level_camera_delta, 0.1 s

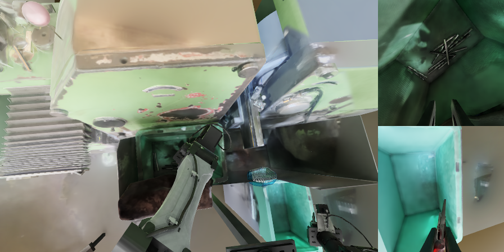R 543 729 -261, 29 94 16, 96 -29 1, 12. L 29 641 -6, -7 100 -2, 77 4 -64, 22. Camera 859, 5 98 19, 100 -5 0

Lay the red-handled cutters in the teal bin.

R501504500500499500488 L500500500500500500499
